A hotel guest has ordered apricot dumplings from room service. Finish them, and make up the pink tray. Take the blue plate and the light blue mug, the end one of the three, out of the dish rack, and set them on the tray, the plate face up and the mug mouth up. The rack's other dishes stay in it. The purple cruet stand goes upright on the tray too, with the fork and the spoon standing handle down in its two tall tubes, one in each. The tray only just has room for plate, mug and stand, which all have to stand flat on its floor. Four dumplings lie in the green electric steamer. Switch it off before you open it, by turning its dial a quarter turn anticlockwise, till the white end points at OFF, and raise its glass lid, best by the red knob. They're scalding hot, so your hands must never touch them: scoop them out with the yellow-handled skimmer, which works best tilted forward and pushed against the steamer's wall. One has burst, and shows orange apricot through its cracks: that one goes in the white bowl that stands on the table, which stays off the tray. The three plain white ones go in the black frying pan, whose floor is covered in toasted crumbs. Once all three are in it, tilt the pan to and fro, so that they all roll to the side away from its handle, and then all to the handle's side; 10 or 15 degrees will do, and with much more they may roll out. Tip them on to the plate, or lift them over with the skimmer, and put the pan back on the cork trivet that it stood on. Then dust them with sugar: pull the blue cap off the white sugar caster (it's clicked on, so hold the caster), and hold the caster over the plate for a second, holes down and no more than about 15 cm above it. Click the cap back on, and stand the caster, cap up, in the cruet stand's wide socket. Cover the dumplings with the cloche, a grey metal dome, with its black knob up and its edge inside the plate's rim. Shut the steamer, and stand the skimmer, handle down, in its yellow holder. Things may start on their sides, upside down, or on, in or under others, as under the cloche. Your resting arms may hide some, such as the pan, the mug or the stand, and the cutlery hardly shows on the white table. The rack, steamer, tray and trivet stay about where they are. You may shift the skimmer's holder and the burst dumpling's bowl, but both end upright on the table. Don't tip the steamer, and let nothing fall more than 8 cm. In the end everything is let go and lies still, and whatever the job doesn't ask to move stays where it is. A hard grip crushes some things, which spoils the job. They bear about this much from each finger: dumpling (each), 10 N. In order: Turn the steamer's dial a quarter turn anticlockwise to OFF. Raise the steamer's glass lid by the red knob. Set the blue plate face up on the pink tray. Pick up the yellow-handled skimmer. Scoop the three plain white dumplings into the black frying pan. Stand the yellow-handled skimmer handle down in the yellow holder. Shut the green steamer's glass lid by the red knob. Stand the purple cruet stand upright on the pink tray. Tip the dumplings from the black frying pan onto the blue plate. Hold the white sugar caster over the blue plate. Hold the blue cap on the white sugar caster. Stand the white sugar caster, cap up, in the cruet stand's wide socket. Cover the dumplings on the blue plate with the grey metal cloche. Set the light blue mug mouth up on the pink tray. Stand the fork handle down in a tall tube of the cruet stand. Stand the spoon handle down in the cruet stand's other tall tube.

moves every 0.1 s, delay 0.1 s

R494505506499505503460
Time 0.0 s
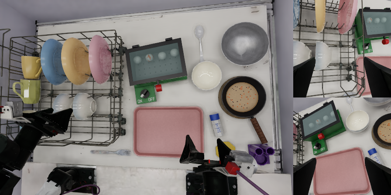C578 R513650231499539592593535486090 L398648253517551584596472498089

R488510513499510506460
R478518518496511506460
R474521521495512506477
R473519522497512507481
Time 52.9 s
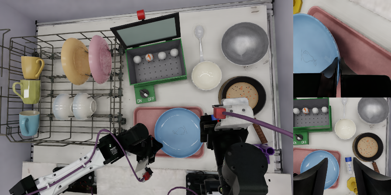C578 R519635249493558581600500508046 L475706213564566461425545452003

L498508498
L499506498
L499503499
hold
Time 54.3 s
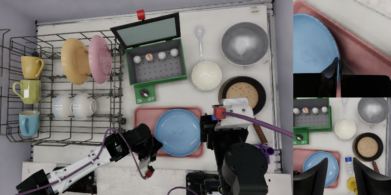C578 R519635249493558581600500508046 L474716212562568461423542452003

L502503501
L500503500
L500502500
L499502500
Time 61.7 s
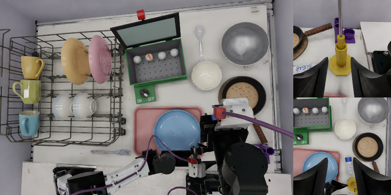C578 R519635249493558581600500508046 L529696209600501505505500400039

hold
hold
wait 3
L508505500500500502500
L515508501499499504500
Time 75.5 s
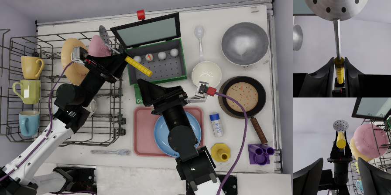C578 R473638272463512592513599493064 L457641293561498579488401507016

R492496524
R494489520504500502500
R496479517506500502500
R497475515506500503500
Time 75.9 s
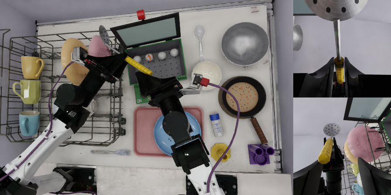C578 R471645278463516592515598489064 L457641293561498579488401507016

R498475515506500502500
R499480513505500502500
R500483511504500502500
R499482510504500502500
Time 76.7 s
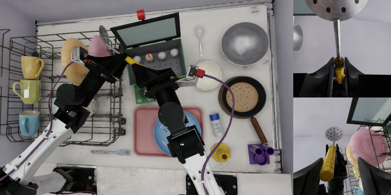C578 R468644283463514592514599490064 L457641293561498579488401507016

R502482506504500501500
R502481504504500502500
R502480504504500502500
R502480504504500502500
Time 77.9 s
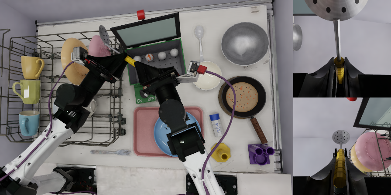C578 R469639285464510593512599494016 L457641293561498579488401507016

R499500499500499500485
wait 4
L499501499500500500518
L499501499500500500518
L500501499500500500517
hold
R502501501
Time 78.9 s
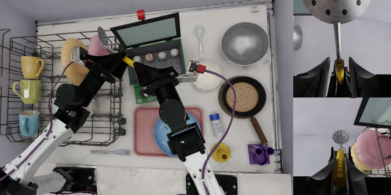C578 R468639285462510592512599494016 L457641293561498579488401507033

R502500501
R502500501
L494500492
L489500485
L488500484
L487494481
R501499501 L487491483
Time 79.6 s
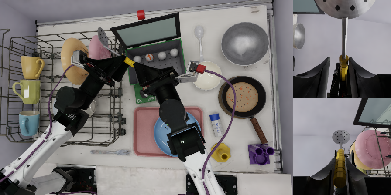C578 R468640285462511592513599494016 L456643290561500579489401509033

L486494484
L487495486
L489494487
L490494488
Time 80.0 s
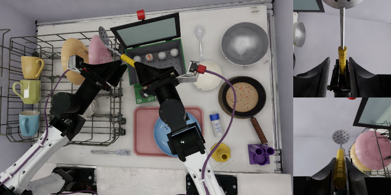C578 R469639285463511592512599494016 L452643286560500580489401509033

L491494487
L490494487
L492494489
L494494492
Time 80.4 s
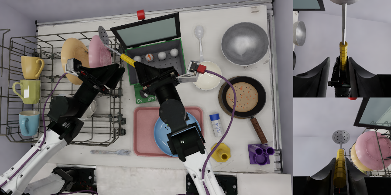C578 R469639285463510592512599494016 L451643284560500580489401508033

L495495494
L496496495
L496496495
L496496495
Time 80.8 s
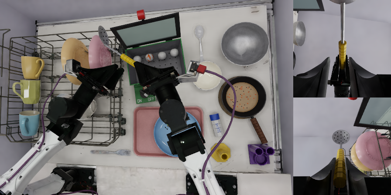C578 R469639285463510592512599494016 L450643284560499580488401508033

L497496495
L498496496
L500498498
hold
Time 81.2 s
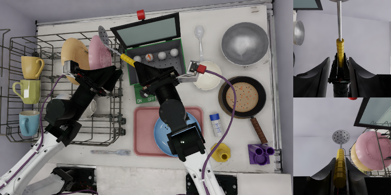C578 R469639285463510592512599494016 L449641283560498580488401507033

L501502500
L500502500
L500502501
L500502501
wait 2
R501507498499500491490 L494503491499500501500
R502513497498500483490 L488504481498501501500
R502512496498499477490 L480503470497501501500
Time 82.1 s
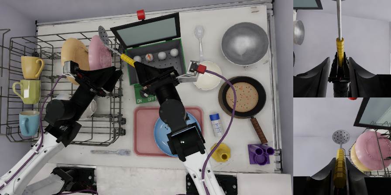C578 R469641285463512592516599494016 L448643281561499579488401508033

R502505495499499475490 L475498464
R500496494501499477490 L478498467498501501500
R499493493502498477490 L478505467496501502500
R498496492501498477490 L479511468494501503500
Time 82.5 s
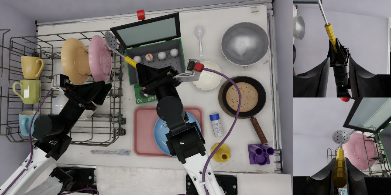C578 R469642285465519592533594493016 L441639271561497579487401506033

R500496492501498477490 L479516469493501503500
R500495492501498477490 L478515467493501503500
R501496492501498476490 L478514466493502503500
R501497492501498477490 L479516467492502503500
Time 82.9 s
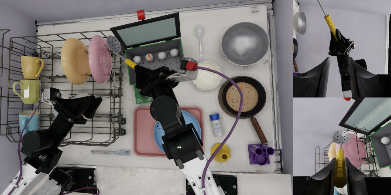C578 R469640283467525591552585496016 L432639258561498579488401507033

R501498493500499477490 L478510468495501502500
R501500493500499477490 L477505470497500501500
R500501494500499476490 L476501471498499500500
R501501493500498473490 L484504482
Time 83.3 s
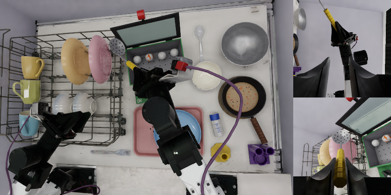C578 R468638281470528591567575499016 L423636247561494579487401503033

R501501493500498470490 L494510493495500501500
R502499493501498468490 L502518502493501502500
R502498493502498467490 L504522506491501503500
R503504493502498467490 L504520506492500503500
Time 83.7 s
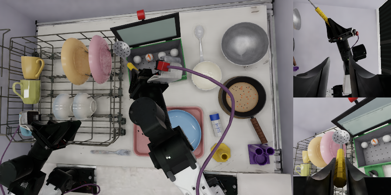C578 R467636280475533591583556503016 L421634244560492579486401500033

R504509494502498467490 L503516505493500502500
R505521493502497467490 L502511504495500501500
R505528493502497468490 L500506503497500501500
R506538490499496471490
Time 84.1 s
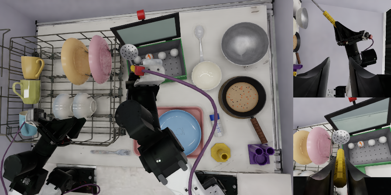C578 R466639278480536591594532508016 L422638245561498580488401507033

R506549488496496473490
R507550487495495476490
R505547489491495479490 L501498500
R503546492488495481490 L500498500
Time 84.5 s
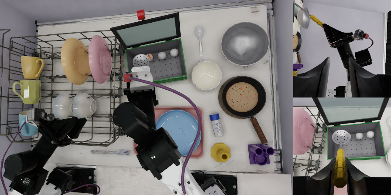C578 R467654275484545588599511512016 L422639246561499580488401508033

R502533495490496486490 L500497500
R500528505487497489490 L500497499
R497517515486498493490 L500497500
R497508515489499495490 L500497500
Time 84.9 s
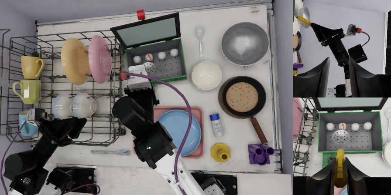C578 R466663276487556582599503514016 L422639245561500579489401508033

R499509515491500497490 L500497500
R502513508492500497490 L500497500
R500511508493500498490 L500497500
R502511505495500498490 L500497500
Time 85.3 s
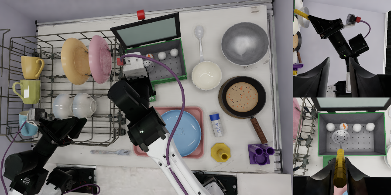C578 R464666282488561579599503513016 L422639245561500579489401508033

R503511500496500498490 L500497500
R504510496497500498490 L500497500
R504512496496500498490 L500497500
R504515495496500498490 L500497500
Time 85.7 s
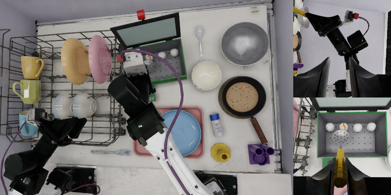C578 R464668283488562578599502513016 L422639245561500579489401508033

R505516495496500498490 L500497500
R505518495496500498490 L499497500
R504514496497500498490 L499497500
R504509498 L499497500
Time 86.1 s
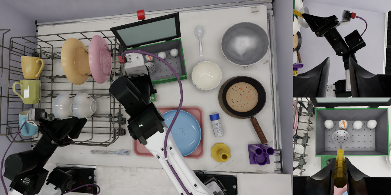C578 R465671282489564576599501514016 L422639245561500579489401508033

R503506498 L500497500
R504506498 L500497500
R504507498 L500497500
R504507497 L500497500
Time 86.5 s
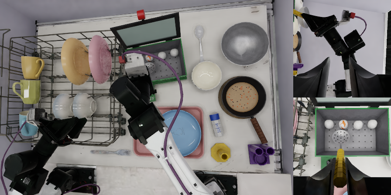C578 R465671282488563577599502514016 L422639245561499579488401508033

R504506497 L500498500
R503504498
R502502498
R501501499
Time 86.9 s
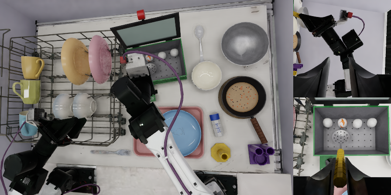C578 R465672282489564576599501513016 L422638245561499579488401507033

R501501498
R501501498
hold
hold
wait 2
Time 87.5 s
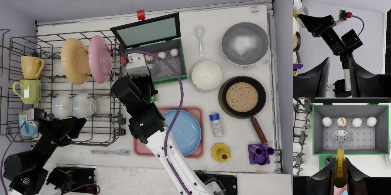C578 R466673282489565576599501513016 L422638245561499579488401507033

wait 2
R499500502501500501490
R499500503503500501490
R500506502
R501509501502500500490
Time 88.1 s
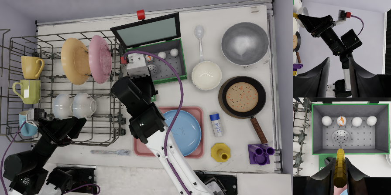C578 R466674281490565575599500513016 L422638245561499579488401507033

R500504506
R500502510
R500501515
R498501519
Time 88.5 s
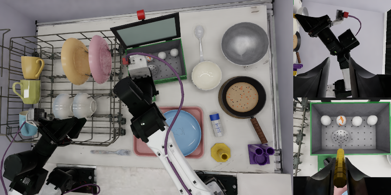C578 R466676282490565576599501513016 L422638245561499579488401507033

R496501521
R495500521
R495500519
R495500518
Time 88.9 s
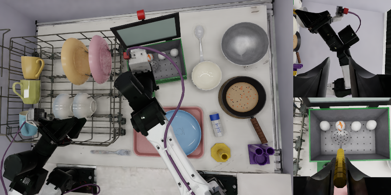C578 R466676287490564576599501512016 L422638245561499579488401507033

R495500517
R495500517
R496500515
R497499514
